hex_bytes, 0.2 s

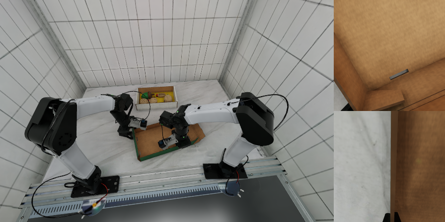R 73 640 315, 5 100 -4, -31 6 95, 2. L -192 630 387, 25 96 -8, -11 -5 -99, 62. Camera 675, 0 75 66, 100 0 0

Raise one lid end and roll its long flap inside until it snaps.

800800800800800800FFF8037FB80380080080053F
